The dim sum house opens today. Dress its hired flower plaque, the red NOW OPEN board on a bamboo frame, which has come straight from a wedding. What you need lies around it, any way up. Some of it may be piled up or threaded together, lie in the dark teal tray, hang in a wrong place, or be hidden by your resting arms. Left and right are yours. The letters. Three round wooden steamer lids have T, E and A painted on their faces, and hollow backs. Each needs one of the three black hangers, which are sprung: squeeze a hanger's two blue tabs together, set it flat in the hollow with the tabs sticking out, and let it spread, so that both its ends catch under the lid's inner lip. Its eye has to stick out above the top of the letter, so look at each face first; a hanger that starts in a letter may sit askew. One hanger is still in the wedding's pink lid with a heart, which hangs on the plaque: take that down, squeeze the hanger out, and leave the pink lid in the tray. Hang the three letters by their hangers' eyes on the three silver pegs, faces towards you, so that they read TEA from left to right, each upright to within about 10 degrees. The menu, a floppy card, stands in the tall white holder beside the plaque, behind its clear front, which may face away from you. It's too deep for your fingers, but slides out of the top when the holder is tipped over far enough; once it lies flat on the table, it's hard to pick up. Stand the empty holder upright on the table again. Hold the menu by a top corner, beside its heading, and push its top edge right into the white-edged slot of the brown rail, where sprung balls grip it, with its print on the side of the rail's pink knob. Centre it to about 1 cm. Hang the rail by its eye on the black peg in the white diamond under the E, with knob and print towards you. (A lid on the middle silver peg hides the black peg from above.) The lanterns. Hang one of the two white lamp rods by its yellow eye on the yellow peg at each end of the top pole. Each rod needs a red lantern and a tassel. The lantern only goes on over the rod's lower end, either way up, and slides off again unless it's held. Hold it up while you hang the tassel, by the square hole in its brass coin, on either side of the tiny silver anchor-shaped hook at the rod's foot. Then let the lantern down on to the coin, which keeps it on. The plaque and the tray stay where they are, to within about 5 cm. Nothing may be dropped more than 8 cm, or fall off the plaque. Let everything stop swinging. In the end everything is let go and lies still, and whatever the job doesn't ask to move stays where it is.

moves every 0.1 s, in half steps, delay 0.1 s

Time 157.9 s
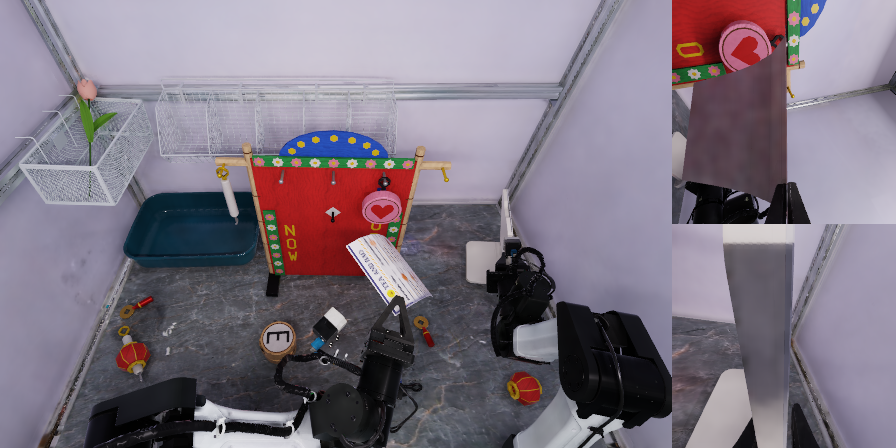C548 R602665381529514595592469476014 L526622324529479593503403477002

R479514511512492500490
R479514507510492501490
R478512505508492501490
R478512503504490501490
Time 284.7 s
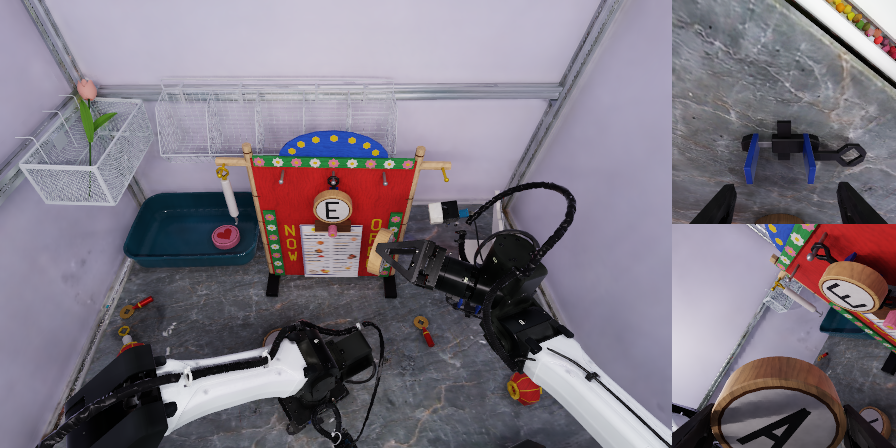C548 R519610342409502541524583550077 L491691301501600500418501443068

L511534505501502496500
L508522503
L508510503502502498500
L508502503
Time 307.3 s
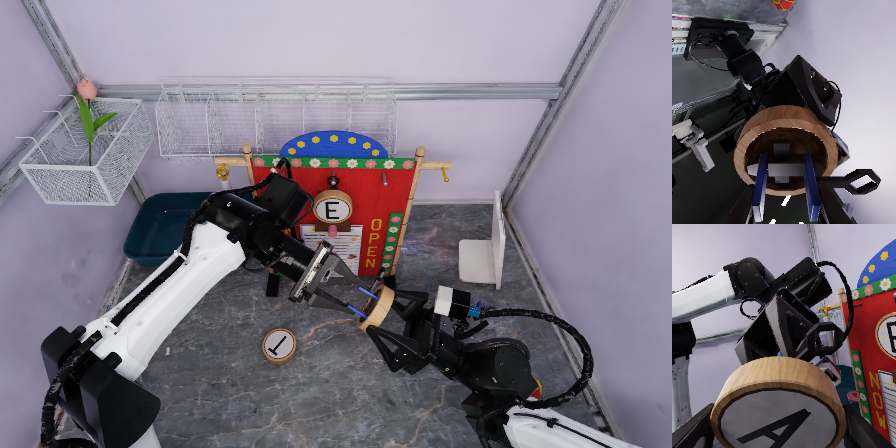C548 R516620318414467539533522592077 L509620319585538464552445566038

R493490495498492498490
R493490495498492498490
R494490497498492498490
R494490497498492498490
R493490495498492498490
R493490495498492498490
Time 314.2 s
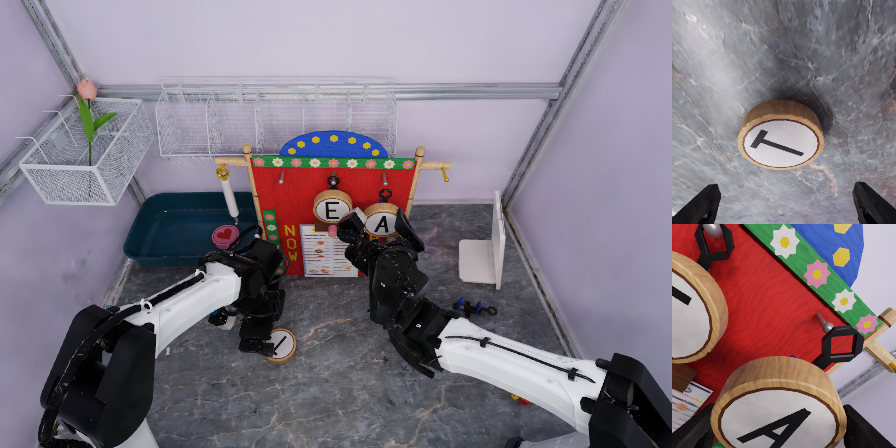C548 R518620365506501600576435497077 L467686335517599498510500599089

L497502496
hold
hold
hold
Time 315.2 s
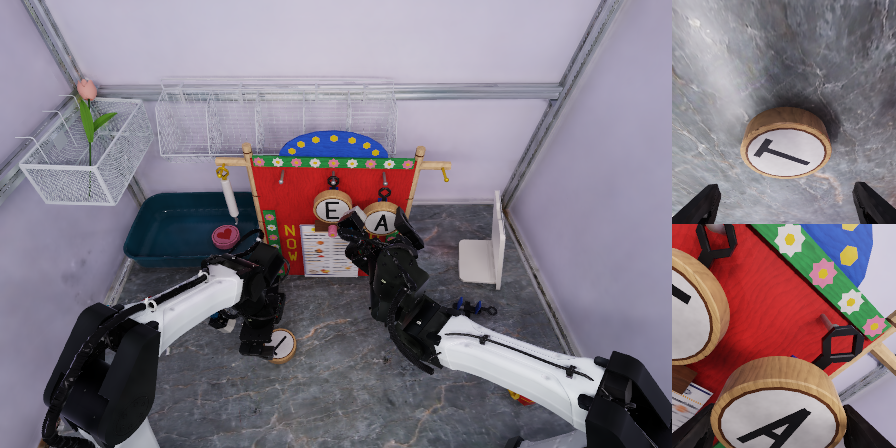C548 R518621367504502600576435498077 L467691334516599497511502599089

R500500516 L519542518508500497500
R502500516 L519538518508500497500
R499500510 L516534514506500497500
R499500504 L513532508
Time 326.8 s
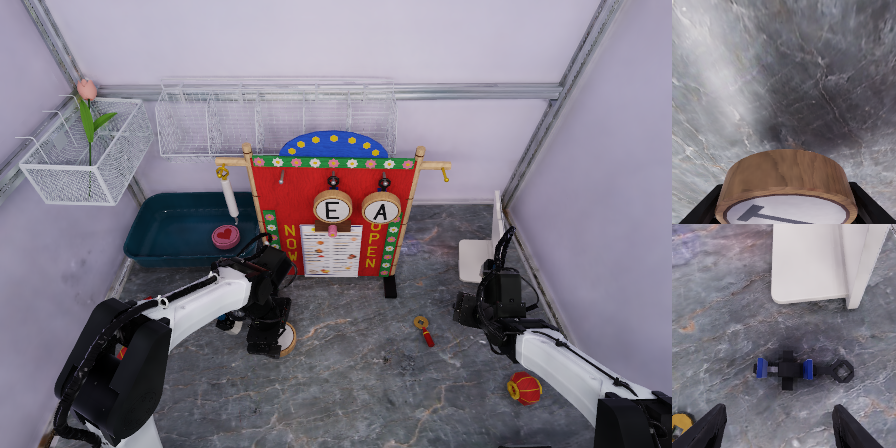C548 R581680356514577562598500478067 L470691334516599497511501599078

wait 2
R504506516504500501500
R507512533508502501500
R510526541506502501500
R508538543
R508536541
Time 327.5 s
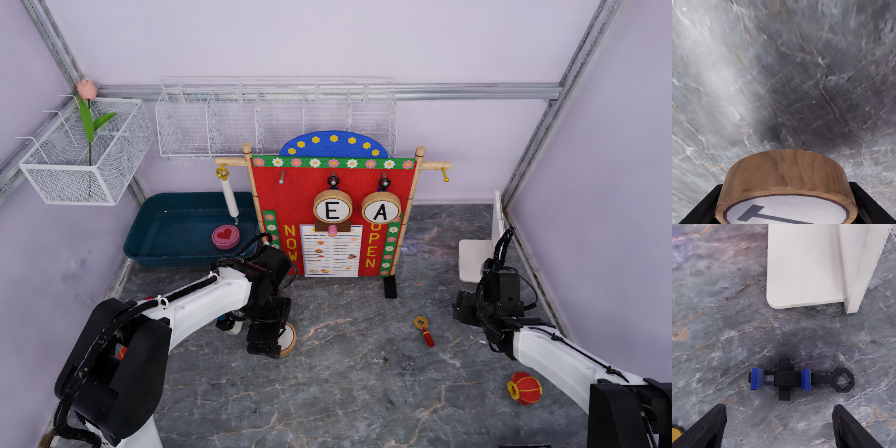C548 R582684359516577562597500476067 L470691334516599497511501599078

R506530542
R501524538504496501500
R501524534
R498516527502496502500
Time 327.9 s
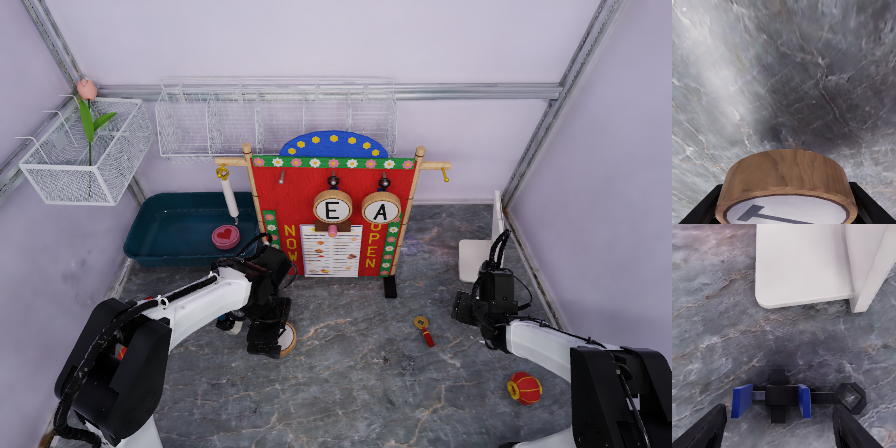C548 R584690361516578560597500474067 L470691334516599497511501599078

R497506523502496502500
R495496521504494501500
R495496521504494501500
R495494521504494501500
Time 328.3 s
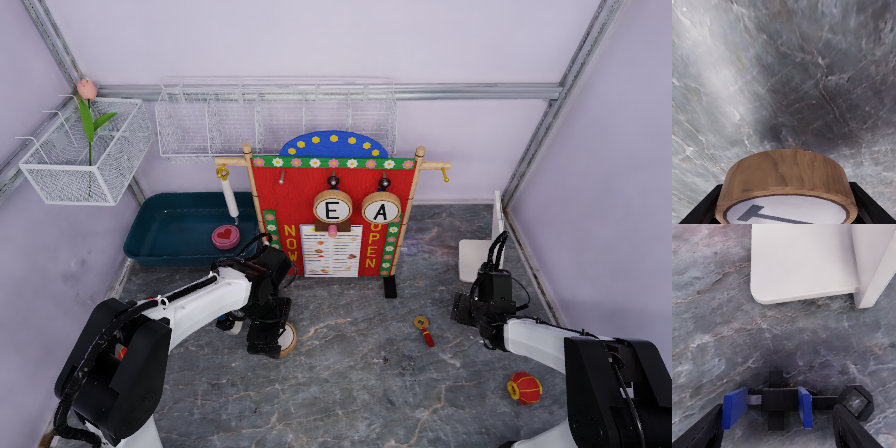C548 R584691362516578560597500474067 L470691334516599497511501599078

R495494521504494501500
R495496521504494501500
R495496521504494501500
R494496519
R496496513
R497498506500498500460
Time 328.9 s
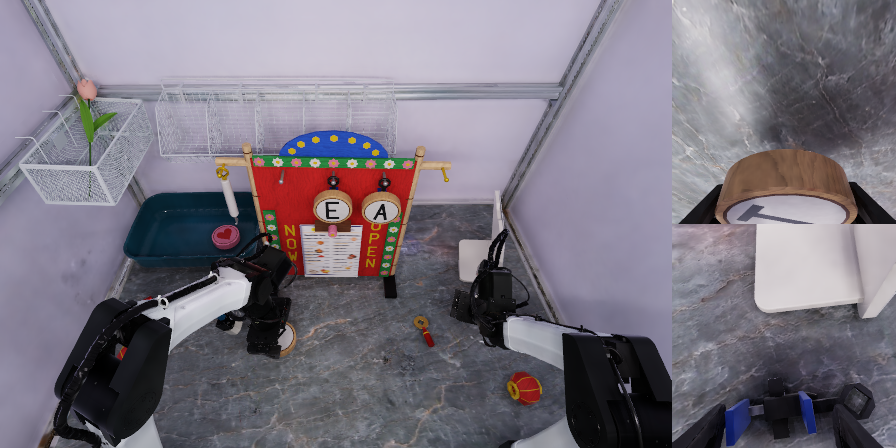C548 R584691364515577562597500476067 L470691334516599497511501599078

R498500502500500500460
R500502498500500500476
R500502498500500500484
R499502496500500500484
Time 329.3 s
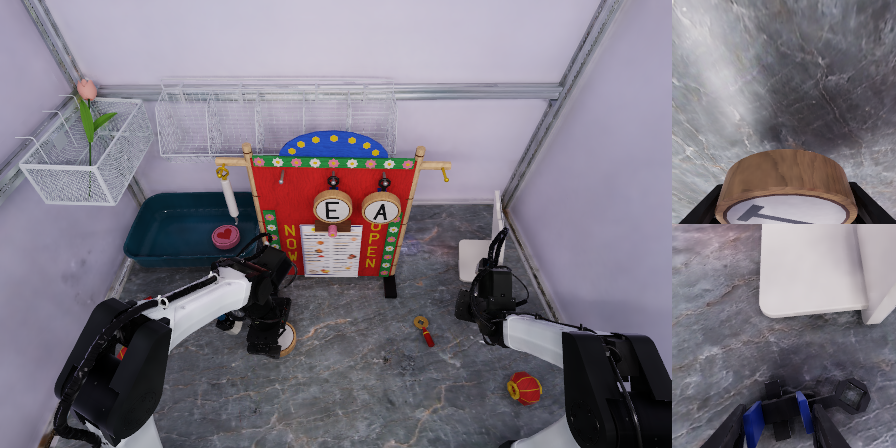C548 R584690364515577562597501476040 L470691334516599497511501599078

R499502496498500500484
R500490486494500499490
R499476476488500500490
R500458482492500499490
R499438494498500500490
R501446504504500499490
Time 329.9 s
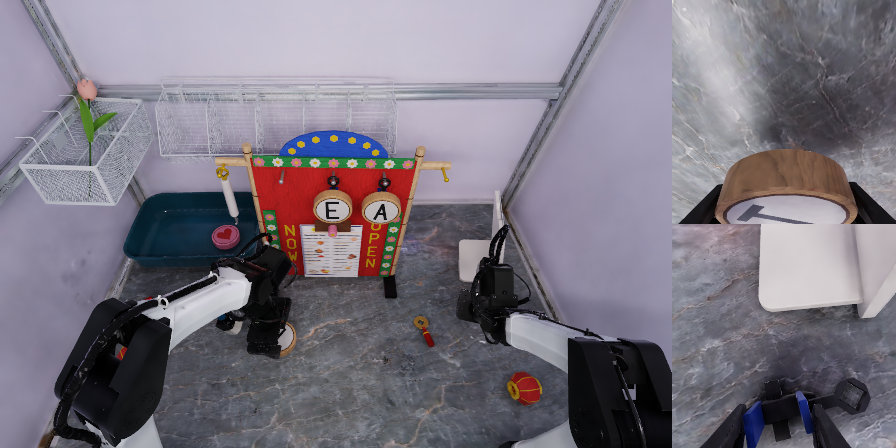C548 R584686363514579560597500476040 L470691334516599497511501599078

R501464504504500499490
R500484498
R499488496
R500488498
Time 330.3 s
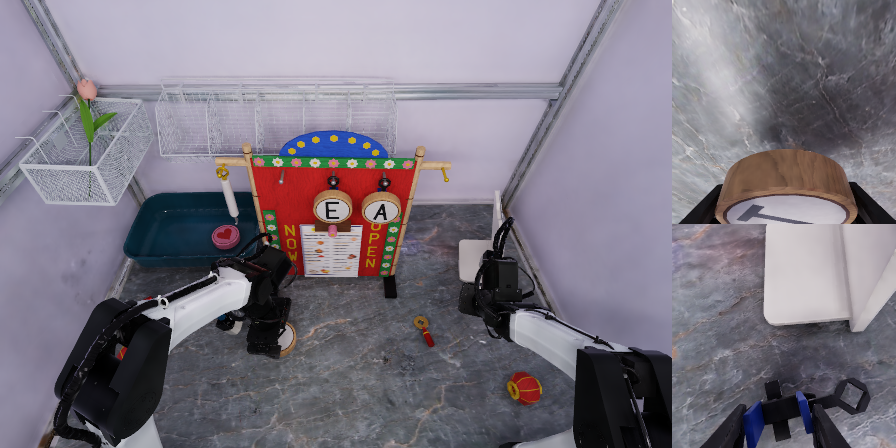C548 R584684364514578561597500476040 L470691334516599497511501599078

R500486498
R500486500
R500486500
R500486500
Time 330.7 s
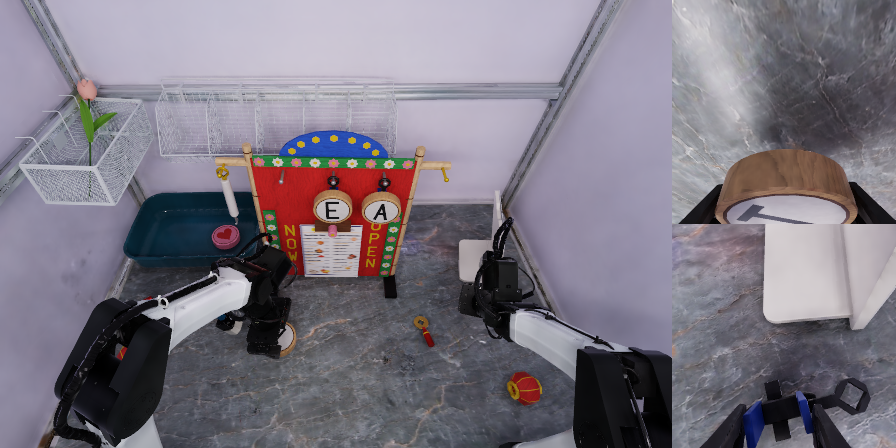C548 R584684364514579560597500476040 L470691334516599497511501599078

R500486502
R500490502
hold
hold
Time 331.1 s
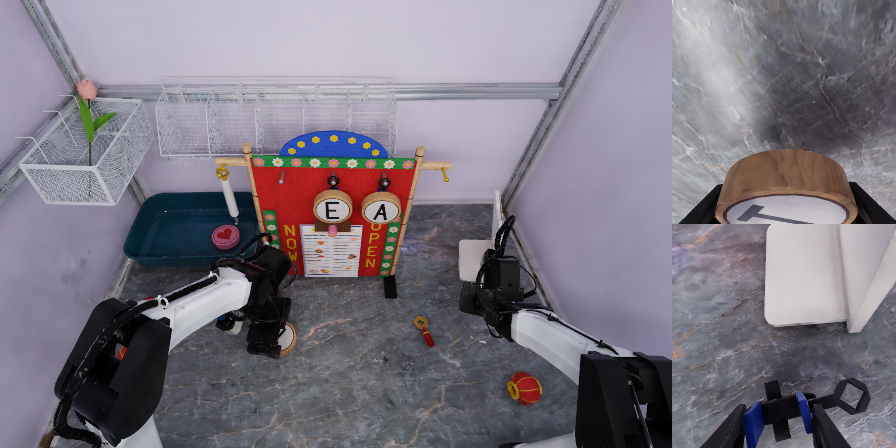C548 R584682364514578561597501476040 L470691334516599497511501599078

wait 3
R479486497509492509490 L515484508514504484490
R457470494519484518490 L532466514526510470490
R424442474532472530490 L542430510548524451490
R399428455540462539490 L554388513568534436490
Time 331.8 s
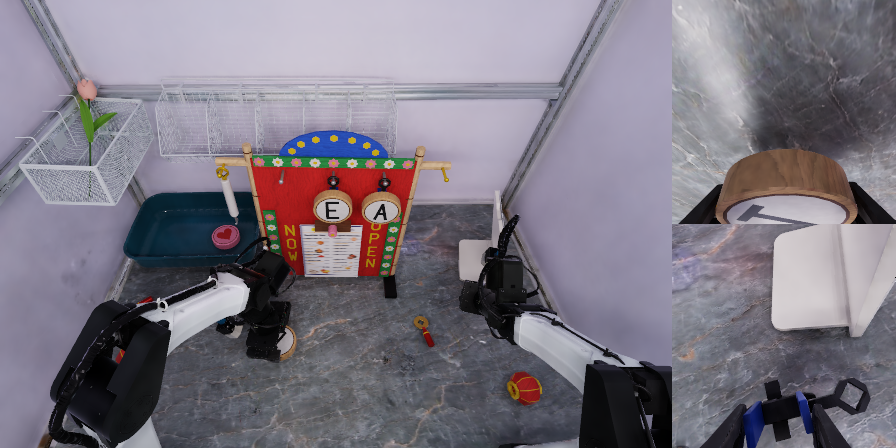C548 R582678363510574566598505479040 L470692333520598499514498599078

R379416442545454546490 L553364507582542432490
R371408439547448550490 L551358505586546436490
R370404437545444550490 L549364501591548441490
R370404435543442549490 L544366498593550445490
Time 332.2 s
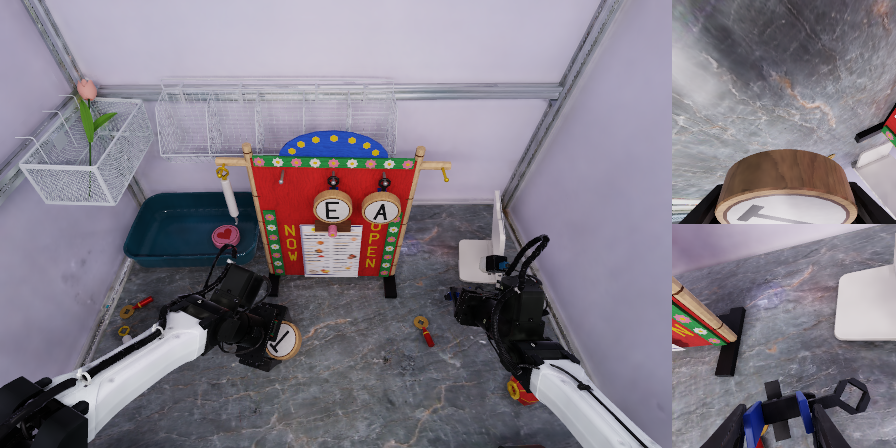C548 R567662353483555582597525504040 L475678328548585523525462589078

R372400433543438547490 L542364494598550448490
R374398430542436545490 L541356492602550452490
R379396428542434543490 L541350490609548455490
R381392425544432540490 L539346487613548458490
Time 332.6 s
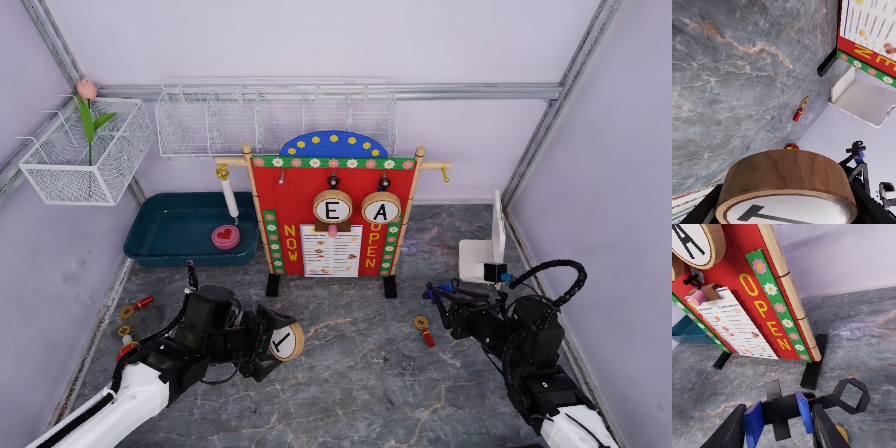C548 R548642341446523581581539543040 L479664324573556539529422556078

R384390421544430539490 L534344481618546462490
R388390418543430537490 L531340476622544463490
R392392416541428535490 L528340468627540467490
R395396413540428531490 L523338463631538468490
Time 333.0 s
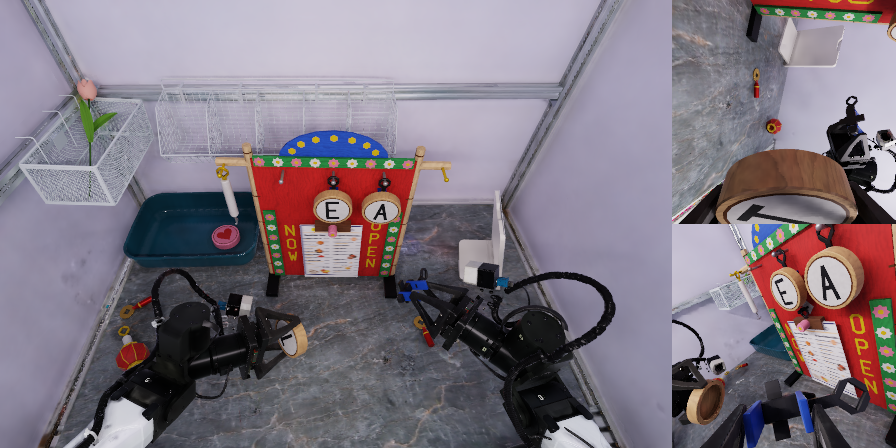C548 R532624330420494560554536576040 L483651321588525541522403511078

R398410419534430526490 L518340457633534470490
R401406423533432524490 L517344449633532472490
R411408437529444522490 L515356448632528474490
R421422452521456519490 L513370446628526477490
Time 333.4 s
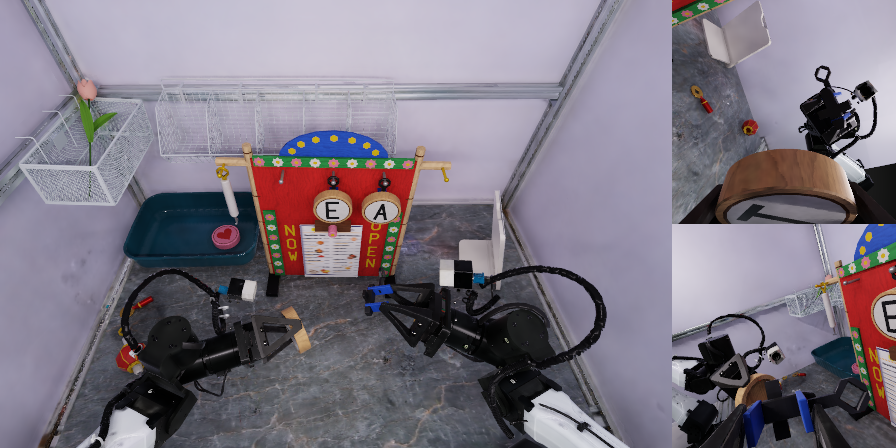C548 R516615321406480527521530593040 L486637318594496533510409461078

R429456467512472515490 L512386452614520480490
R431488479503486510490 L510400452605518484490
R438514486499492504490 L509416460583512487490
R449522493496498501490 L506426471567508489490
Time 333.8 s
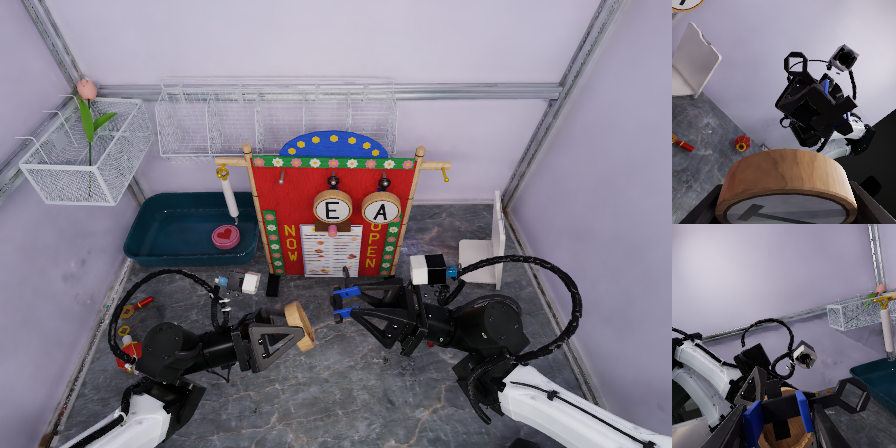C548 R504611315404475512505527596040 L489630316596482519501429430078

R469514498 L501436480549504489490
R484506500502502500490 L500444484537502491490
R493500505 L498450486529502492490
R495502505 L498452486527502492490
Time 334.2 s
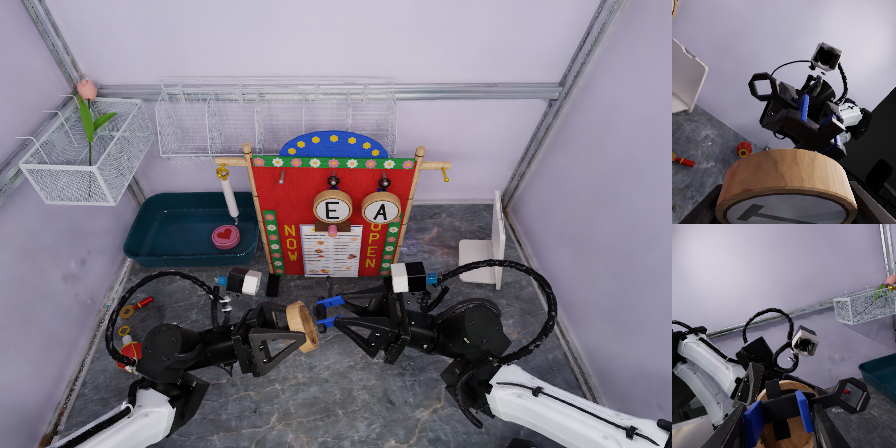C548 R501613314404475512505527596040 L489628315597480517500436423078

R495502505 L498452486525502493490
R495504505 L498454486525502493490
R495504505 L498454486523502493490
R495504505 L496458486521502493490
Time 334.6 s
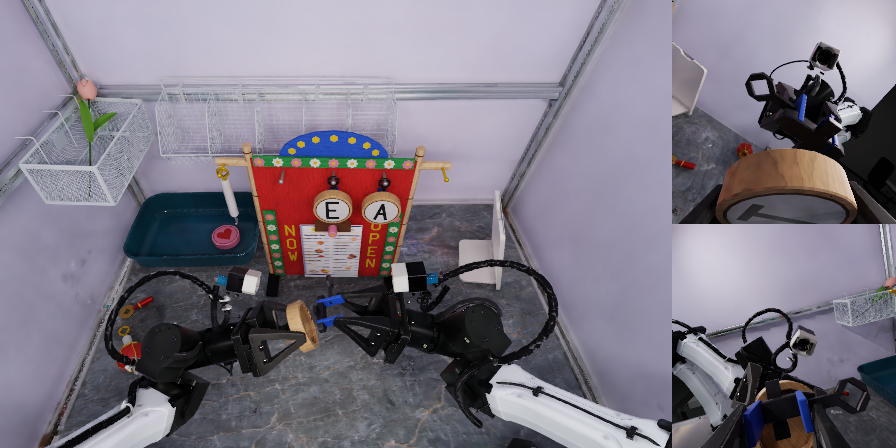C548 R501612314404475512505526596040 L489626315596479515499439421078

R497504504 L496470488515502494490
L497482490512500496490
L497492496
hold
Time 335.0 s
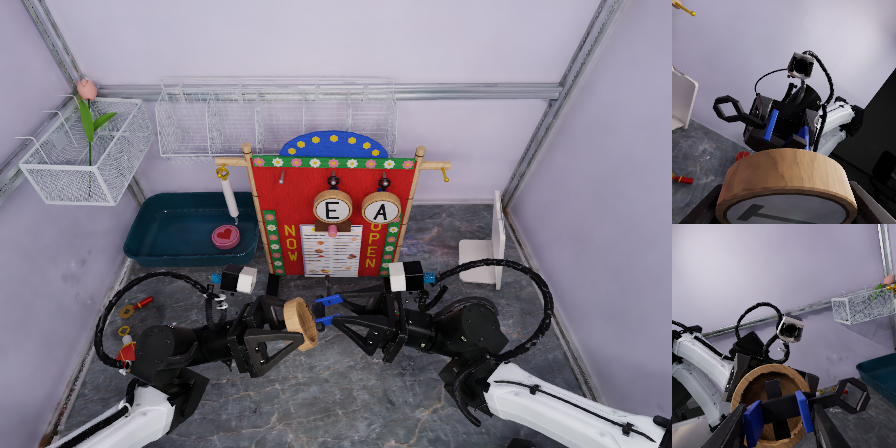C548 R500613315404476512506527596040 L489622314596475513497446416078

hold
hold
hold
hold
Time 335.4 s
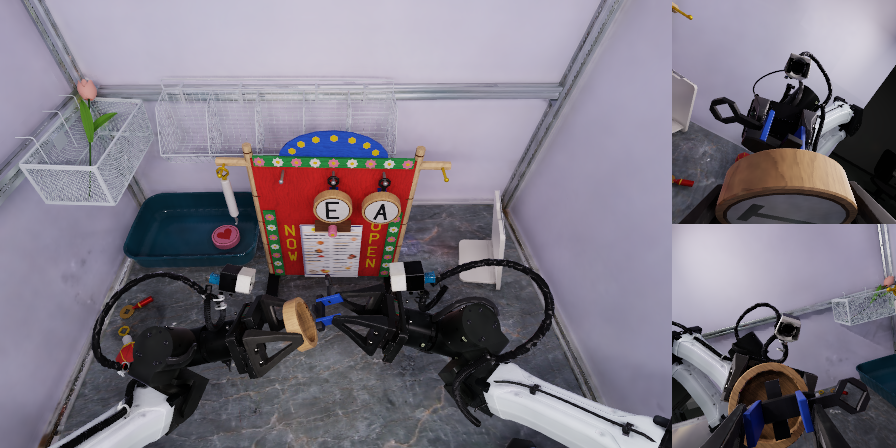C548 R500613315404475512506526596040 L489622313596475513497446416078

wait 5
R496500499501504504490
R494500499501508506490
R489504495501508504490
R489512495500508502490
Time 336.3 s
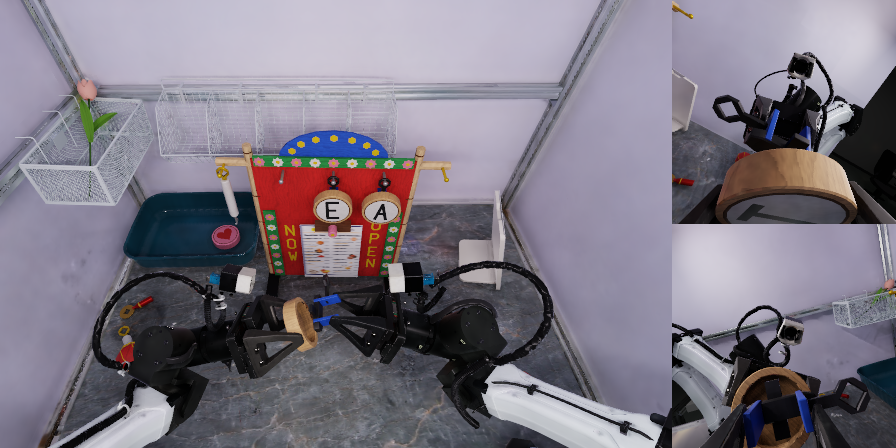C548 R499612314405473513506526596040 L489622313596475513497446416078

R494516499500508500490
R494520499500506498490
R494524499499506496490
R494524497497504496490
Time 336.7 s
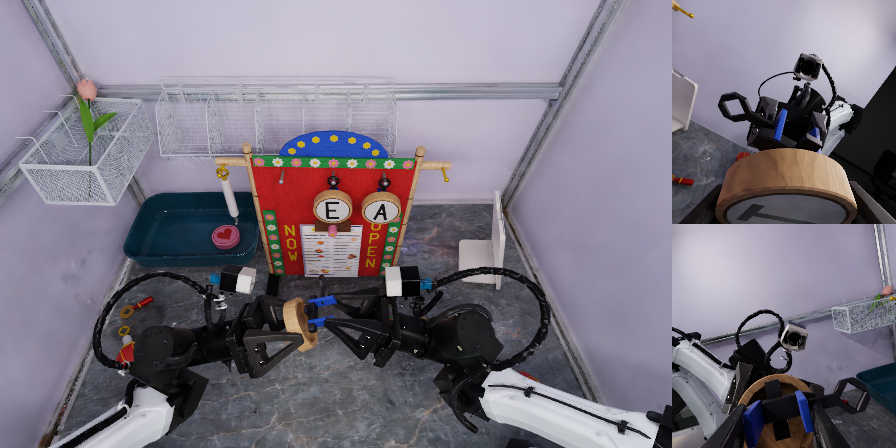C548 R497611313405471515507525597040 L489622313596475513497446416078

R495526493
R499526490497500494490
R501526492
R501526494
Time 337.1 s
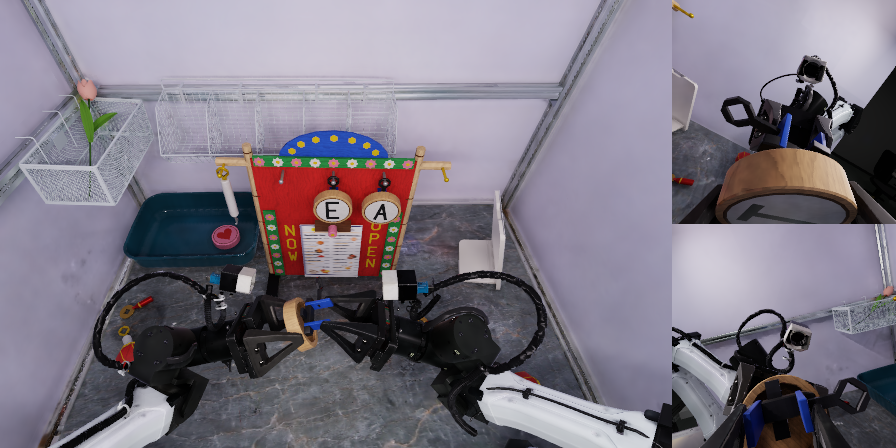C548 R496611312405471515508524597040 L489622313596475513497446416078

R501524494
R501524496
R503524494
R501524494
R501522494
R499518496
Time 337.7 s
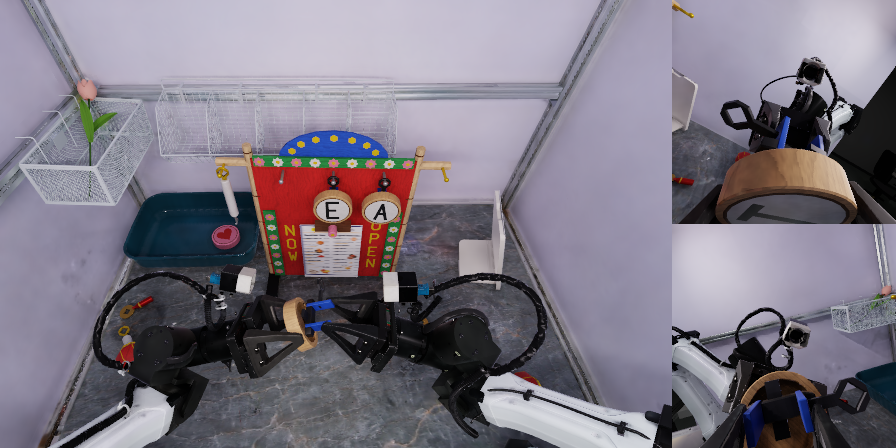C548 R497612311405472516509525597040 L489622313596475513497446416078

R497516496
R497512496
R498512498
R498510498
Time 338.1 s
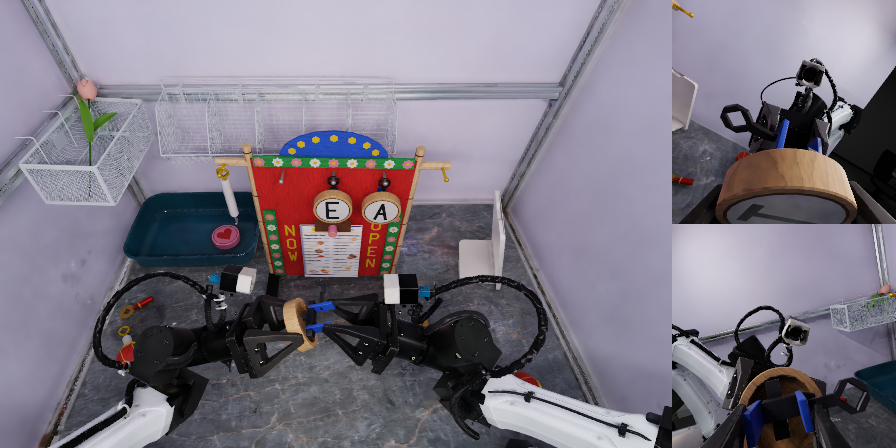C548 R497613311405472516509525596040 L489622313596475513497446416078

R498508498
hold
R502490500
R502488500
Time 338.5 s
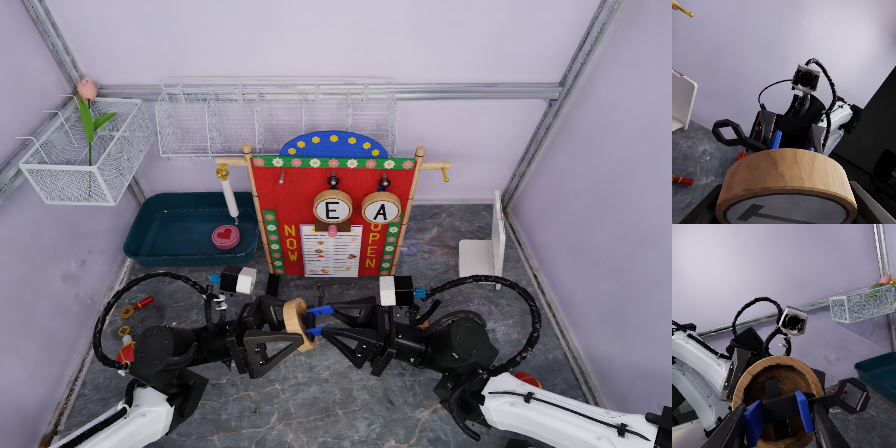C548 R497615311404475516509527596040 L489622313596475513497446416078

R502490500
R502490500
R502490500
R502490500
R500490500
R500492500
R500492500
R500492500
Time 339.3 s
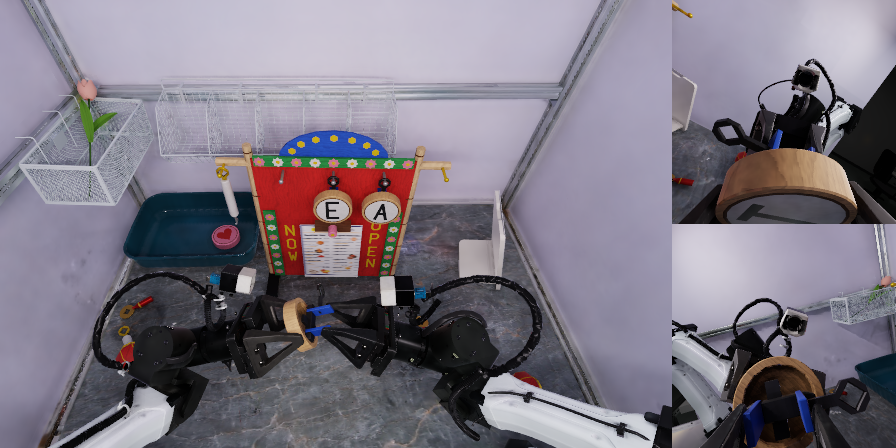C548 R497615311405475516509526596040 L489622313596475513497446416078

R500494500
R500494500
R498496498
R493498495502498500490
R491498493502494500490
R487498490502492500490
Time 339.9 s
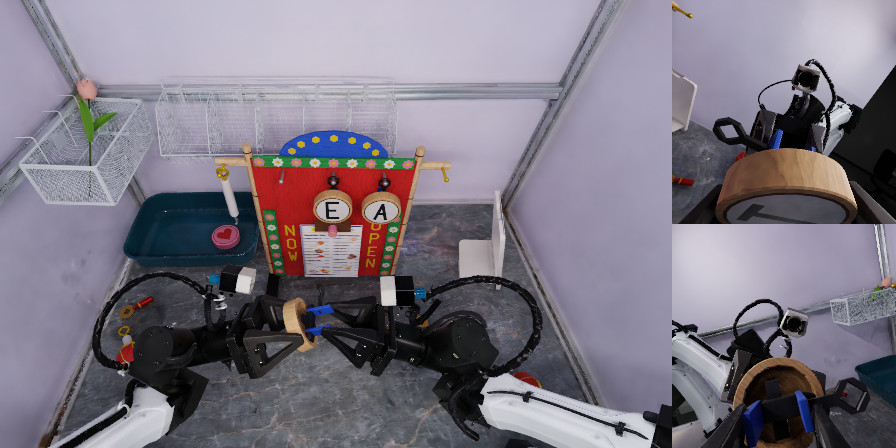C548 R496615311405474515509526596040 L489622313596475513497446416078

R486498488502486500490
R486498486500482500490
R488500487498478500490
R491500491496476501490
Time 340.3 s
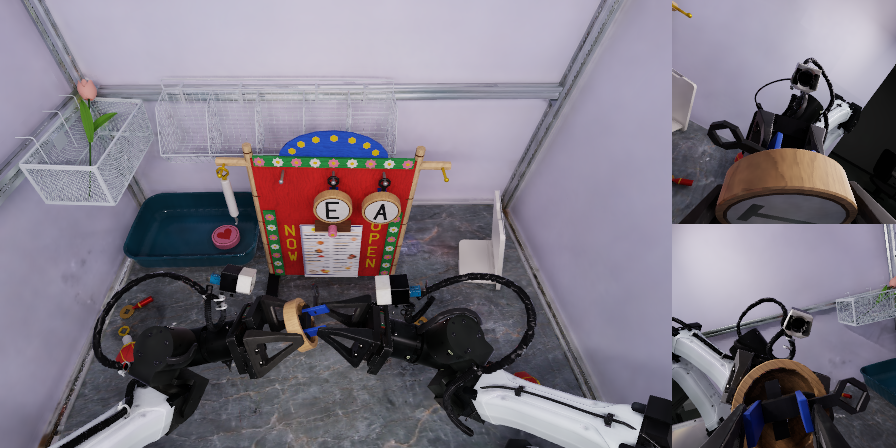C548 R495615311404474510503525597040 L489622313596475512497446416078

R492502497492478499490
R492502501490482499490
R494502503492488499490
R497502506492494499490
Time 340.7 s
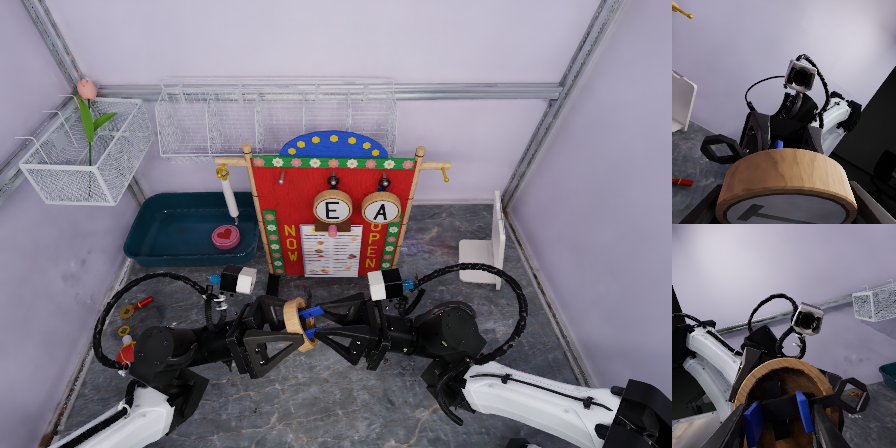C548 R493616311404474502494527596040 L489622313596475513497446416078

R497504508492500497490
R497504508492500497490
R497504508494500499490
R499504508494502499490
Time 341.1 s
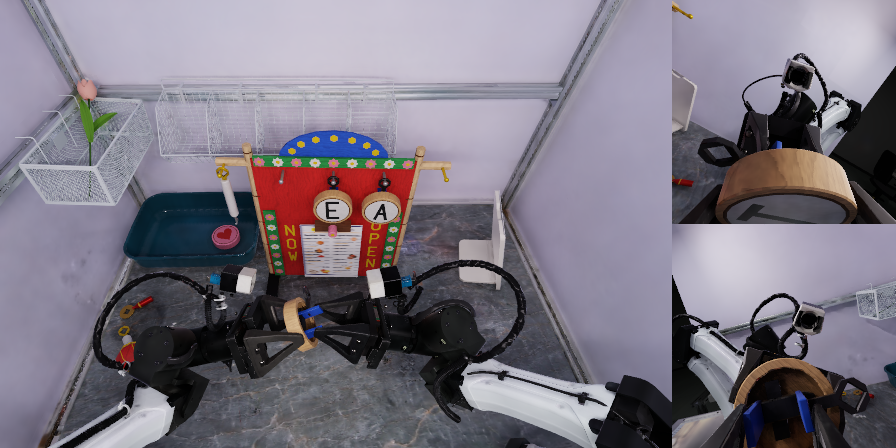C548 R493616311404474501493528596040 L489622313596475513497446416078

R499504506494502499490
R499504508494502497490
R499504508494502497490
R499504508494502497490
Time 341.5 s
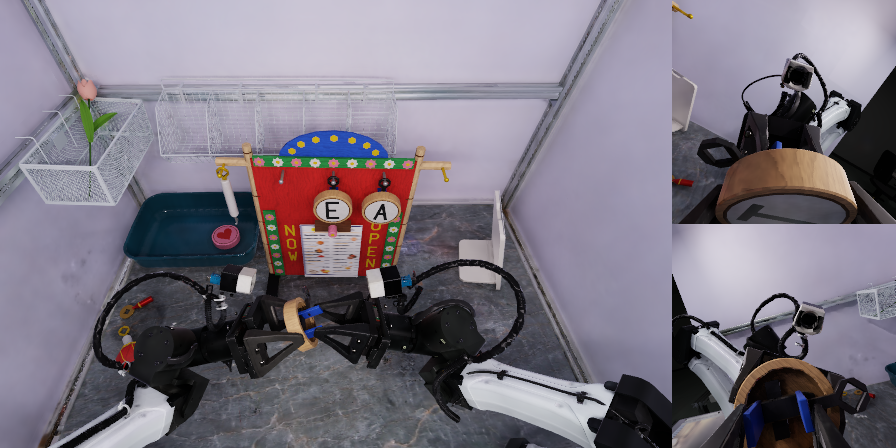C548 R493616311404474501493528596040 L489622313596475513497446416078

R499504506
R499504504
R498504502
hold
